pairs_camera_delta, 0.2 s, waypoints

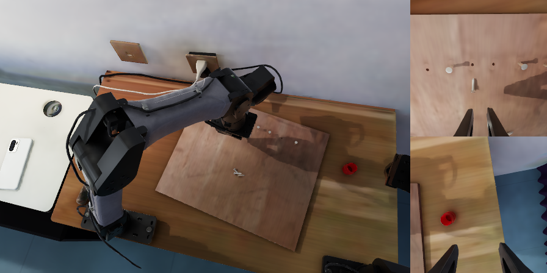R 432 83 579, 22 2 98, 92 32 -21, 51. L 82 -14 725, 15 29 94, 91 33 -25, 18. Camera 738, -10 -33 -94

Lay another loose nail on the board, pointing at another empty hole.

R: position x=+0 y=+1 z=+0 rotation rx=+0.3 ry=+0.2 rz=+0.3 grip=+1 | L: position x=+6 y=+36 z=-18 rotation rx=+4.0 ry=+7.4 rz=+21.7 grip=+1
